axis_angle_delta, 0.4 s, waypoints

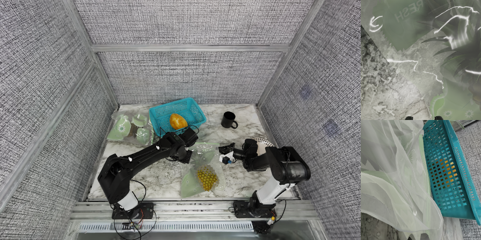R 311 -161 78, 45 86 -26, 53 -2 85, 5. L 222 50 135, 16 -15 -98, -40 -91 8, 19. Camera -121 66 887, 63 0 -78, -1 -100 0

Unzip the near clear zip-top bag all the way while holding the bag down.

right position: -1.1 0.5 -0.3; rotation: 0.30 0.47 0.83 3.3; gripper: 0.0
left position: 6.1 2.1 1.1; rotation: -0.22 -0.02 0.98 14.4; gripper: 2.7
